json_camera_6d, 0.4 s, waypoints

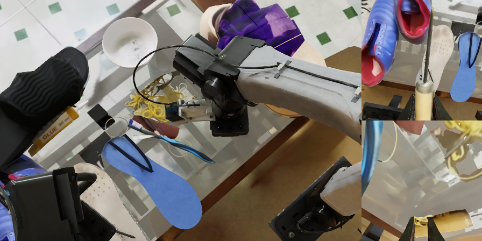R 91 3 740, 7 32 95, -4 -95 32, 18. L -155 171 553, -19 12 97, 63 -75 21, 22. Camera 746, 0 -27 -96
{"right": {"position": [0.091, 0.003, 0.740], "rotation": [-0.997, 0.056, 0.056, -0.035, -0.947, 0.319], "gripper": 0.018}, "left": {"position": [-0.155, 0.171, 0.553], "rotation": [-0.756, -0.651, -0.071, 0.626, -0.750, 0.214], "gripper": 0.022}}

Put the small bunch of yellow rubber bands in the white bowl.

{"right": {"position": [0.075, -0.022, 0.697], "rotation": [-1.000, 0.029, 0.001, -0.028, -0.964, 0.265], "gripper": 0.015}, "left": {"position": [-0.155, 0.171, 0.553], "rotation": [-0.756, -0.651, -0.071, 0.626, -0.750, 0.213], "gripper": 0.011}}
